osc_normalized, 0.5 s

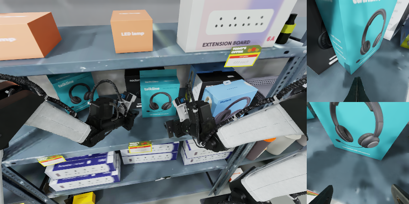R 324 -200 73, 80 25 -54, 28 -96 -2, 94. L 390 -39 86, 60 -73 -34, -77 -64 2, 0. Camera -81 -36 547, 75 -13 -65, -17 -99 0

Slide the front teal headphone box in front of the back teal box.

[0.008, -0.003, 0.006, -0.002, -0.013, -0.009, -0.99, -0.002, 0.000, 0.003, 0.000, -0.006, 0.000, 1.00]
